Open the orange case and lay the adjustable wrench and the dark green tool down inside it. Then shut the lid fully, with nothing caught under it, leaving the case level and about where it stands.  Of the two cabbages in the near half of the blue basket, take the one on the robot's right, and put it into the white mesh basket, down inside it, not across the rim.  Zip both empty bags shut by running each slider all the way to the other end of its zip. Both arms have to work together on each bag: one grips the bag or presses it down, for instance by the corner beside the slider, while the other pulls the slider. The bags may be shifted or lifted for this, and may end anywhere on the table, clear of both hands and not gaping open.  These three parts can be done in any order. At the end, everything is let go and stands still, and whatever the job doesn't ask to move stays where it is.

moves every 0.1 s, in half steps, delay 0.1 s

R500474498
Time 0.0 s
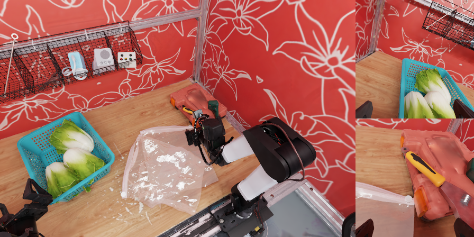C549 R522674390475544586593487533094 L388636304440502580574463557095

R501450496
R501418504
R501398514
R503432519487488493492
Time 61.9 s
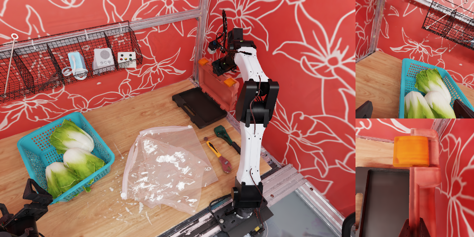C549 R546641449474577558585490552011 L388636304440502580574463557095

R492498499
R496500499
hold
hold
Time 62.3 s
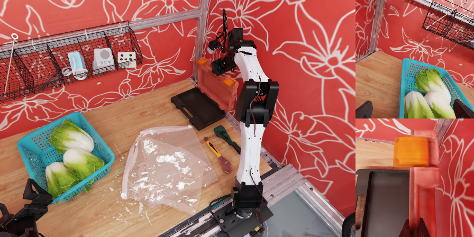C549 R544641449471577557584492553011 L388636304440502580574463557095

hold
hold
R502500500501500496535
R504500501501500496535
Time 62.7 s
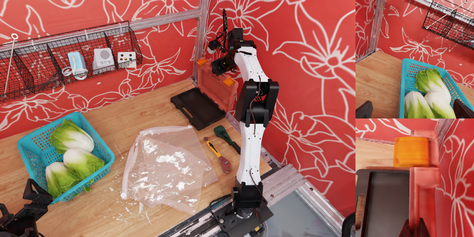C549 R544641449470577557584494553025 L388636304440502580574463557095

R508502501501500492521
R514504503502502490500
R516504503500502490500
R516504503500502490500
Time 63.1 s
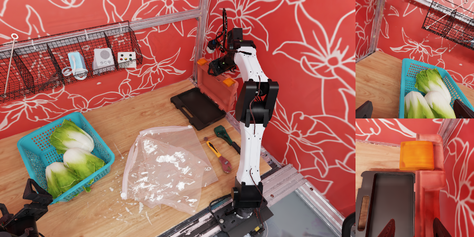C549 R543640448469576556584495554045 L388636304440502580574463557095

R523490488505502495500
R530478471510502500500
R530462451515500505500
R529420442527500509500
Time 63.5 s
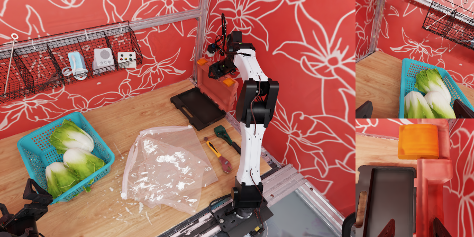C549 R544644445470577555583493555045 L388636304440502580574463557095

R516420428523500508500
R494434426519500506500
R476450432515498505500
R469470429511498504500
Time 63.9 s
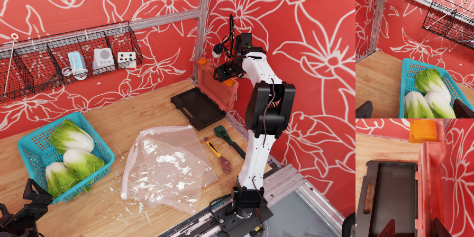C549 R547637434470574560584491553045 L388636304440502580574463557095

R464482422507500503500
R467486416506500503500
R485498420504504501500
R498508426502506498500
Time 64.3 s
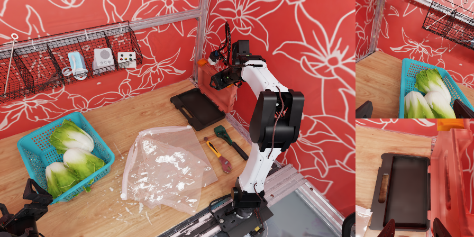C549 R541639420468575558583493555045 L388636304440502580574463557095

R506520426498508498500
R505528428496506497500
R507532428497506495500
R507532428497506495500
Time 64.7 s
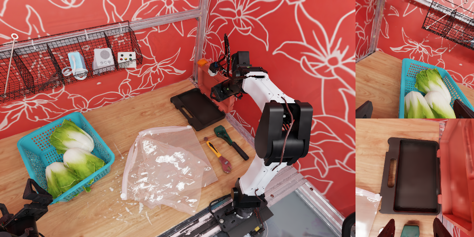C549 R542646408470579554584494554045 L388636304440502580574463557095

R507534428497506495500
R507534430499506496500
R509538430497506495500
R509538430497506495500
